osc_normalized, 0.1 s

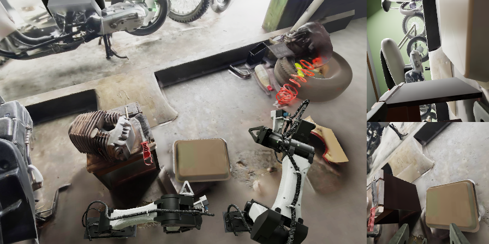R 287 -313 145, 73 42 -55, 3 -82 -58, 45. L 176 -29 -179, 100 -7 -6, -6 11 -99, 93. Camera -143 -3 865, 56 -3 -83, -4 -100 0

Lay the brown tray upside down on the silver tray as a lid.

[0.000, 0.000, 0.000, 0.000, 0.000, 0.000, 0.03, 0.004, -0.026, 0.026, -0.072, -0.006, 0.013, -0.99]
